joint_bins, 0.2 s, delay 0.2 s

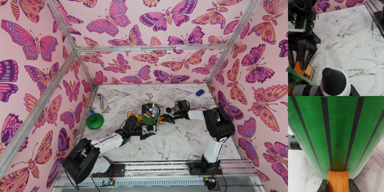R joints 15 111 54 -1 -64 -56, 329 -65 63, 0 93 -37, 100 0 0, 28. L joints -37 77 27 19 41 34, 203 11 122, 12 -92 -38, -98 -4 -21, 31. Camera -105 73 888, 62 0 -78, -2 -100 -1

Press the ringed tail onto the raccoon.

128 128 128 128 128 128 0 128 128 128 128 128 128 0
